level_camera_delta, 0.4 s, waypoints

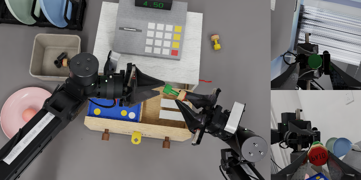R 124 618 158, -82 -26 52, 45 28 85, 28. L 64 610 178, 99 15 2, 14 -96 22, 42. Camera 907, 2 96 28, 100 -2 0

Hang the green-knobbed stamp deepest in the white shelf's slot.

R500500500500500500472 L518502503499499500499
